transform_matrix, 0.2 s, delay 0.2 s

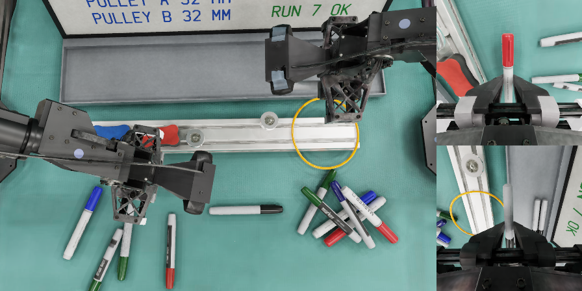R 87 -177 112, 13 0 -99, 99 1 13, 13. L -63 130 41, 1 1 -100, -98 17 0, 13. Camera -130 1 681, 20 0 -98, 0 -100 -1
right matrix: -0.009 0.992 0.129 0.087 1.000 0.009 0.001 -0.177 0.000 0.129 -0.992 0.112; gripper: 0.013
left matrix: -0.173 -0.985 0.007 -0.063 -0.985 0.174 0.013 0.130 -0.014 -0.005 -1.000 0.041; gripper: 0.013

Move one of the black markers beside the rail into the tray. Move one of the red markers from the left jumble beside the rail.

right matrix: -0.014 0.987 0.158 0.124 1.000 0.018 -0.021 -0.217 -0.024 0.157 -0.987 0.097; gripper: 0.000
left matrix: -0.165 -0.986 0.014 -0.061 -0.985 0.165 0.046 0.139 -0.048 -0.006 -0.999 0.019; gripper: 0.000
